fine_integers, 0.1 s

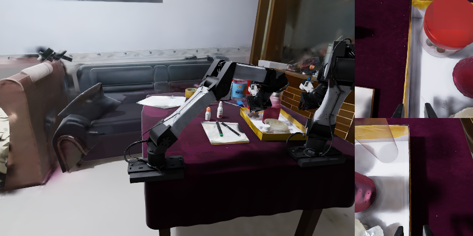R 241 -424 110, 62 -3 -78, -14 -99 -7, 21. L 282 -192 93, 61 -10 -78, -9 -99 6, 23. Camera -588 315 458, 91 -12 -40, -13 -99 0
24060,-42446,10954,-29325,2418,-10272,2147,28211,-19209,9314,28852,-1051,9974,2267

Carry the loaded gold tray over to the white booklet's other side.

23548,-41573,12138,-29022,2091,-10151,2264,27633,-18112,12128,28921,-1079,10059,2254
